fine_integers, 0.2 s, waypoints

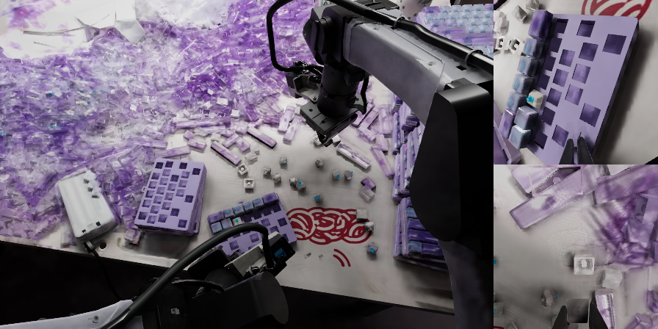R 428 -42 50, 1 0 -100, 71 -71 0, 15. L 181 91 27, 68 -5 -73, -56 -68 -48, 2. Camera 52 14 571, 49 14 -86, 16 -98 -7
42797,-4176,5003,-29012,-12022,-116,1516,18082,9137,2669,-24677,11107,-10080,167

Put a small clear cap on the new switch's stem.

40071,-1068,8662,-29304,-11128,-1024,1132,17277,9390,1630,-24949,11522,-9457,178
